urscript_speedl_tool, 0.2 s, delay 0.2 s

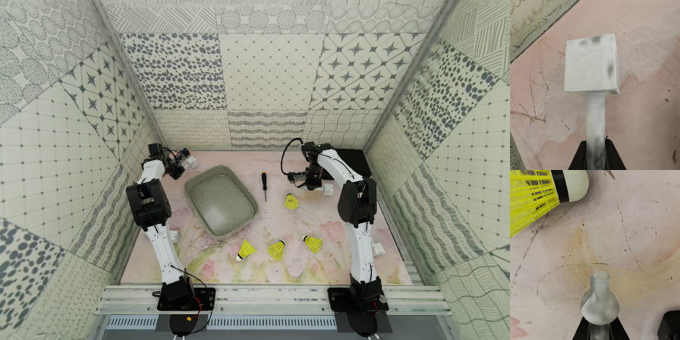R 262 796 551, 6 100 0, 12 -1 99, 15. L -381 797 666, 19 79 58, 77 25 -58, 15. Camera 863, 0 77 64, 100 1 0

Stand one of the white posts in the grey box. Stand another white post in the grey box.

speedl(in_tool([0.109, -0.025, -0.180, -0.46, 0.81, 0.36]), a=5) # right
rq_move(255) # right
speedl(in_tool([0.078, -0.007, -0.171, 0.14, -0.53, 0.66]), a=5) # left
rq_move(255) # left
